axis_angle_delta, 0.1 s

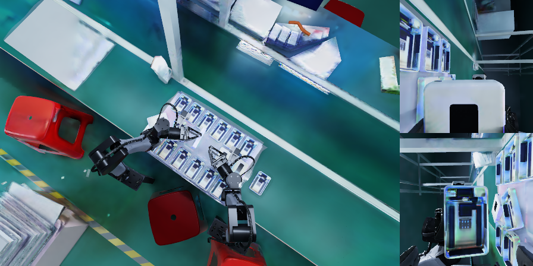R 305 -27 134, 46 89 -1, -1 -1 -100, 92. L 336 60 135, 44 -88 -17, -1 -19 98, 67. Camera 113 -71 1317, 20 11 -97, 49 -87 0

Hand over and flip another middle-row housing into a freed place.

right position: -0.4 -2.3 -0.4; rotation: -0.23 0.40 0.89 2.2; gripper: 9.3
left position: -0.2 0.8 -1.6; rotation: 0.99 0.09 0.10 15.9; gripper: 6.1
